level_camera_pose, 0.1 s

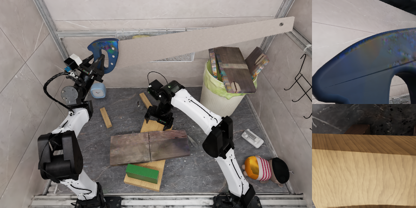R -13 698 453, -30 95 -6, 91 27 -31, 83. L -231 386 573, 51 -59 62, 80 7 -59, 27. Camera 876, -1 77 64, 100 2 0
R497675363470595494591527469083 L442597393551441562580507441027

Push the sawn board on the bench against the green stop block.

R501677352484598487593511466085 L442597393551441562580507441000
